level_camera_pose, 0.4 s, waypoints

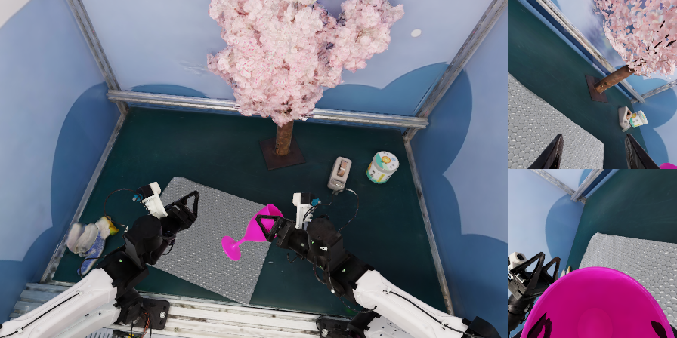R 59 722 319, -70 34 63, 57 80 21, 79. L -156 714 379, 38 20 90, 65 -75 -11, 58. Camera 896, 2 83 56, 100 -3 0
R515681330430534563557580521079 L461679345538520590565425489058

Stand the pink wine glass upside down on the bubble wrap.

R517675347447509584517599500074 L478674337535509593524403501044
